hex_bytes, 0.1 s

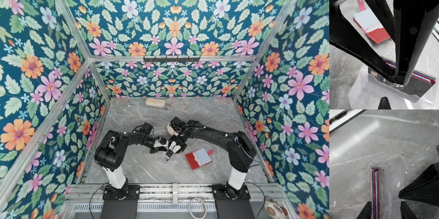R 39 800 312, -43 87 -25, -76 -20 62, 36. L -1 847 336, 84 51 -20, -23 -1 -97, 0. Camera 911, 0 78 62, 100 0 0

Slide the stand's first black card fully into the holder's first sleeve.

8008008008008008009C07EE80180B800800800FFF
